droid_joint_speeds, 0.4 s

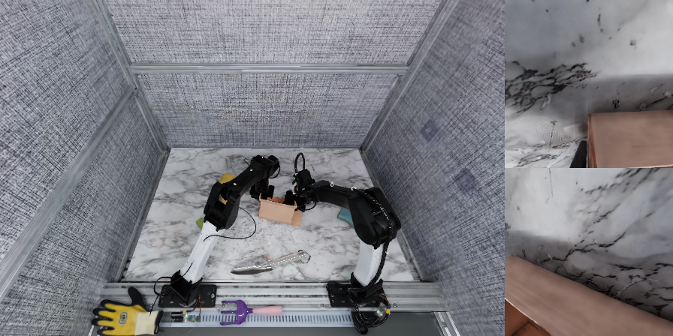R joints 23 111 67 -24 -24 40, 354 -77 15, 15 49 -86, -17 -84 -51, 0. L joints -34 144 128 -78 5 -20, 381 24 23, -9 -5 -100, -24 -97 7, 9. Camera -124 72 881, 64 0 -77, 0 -100 0

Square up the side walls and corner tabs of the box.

[0.00, 0.00, 0.00, 0.00, 0.00, 0.00, 1.00, -0.01, 0.03, 0.05, -0.04, -0.03, -0.02, 0.92]
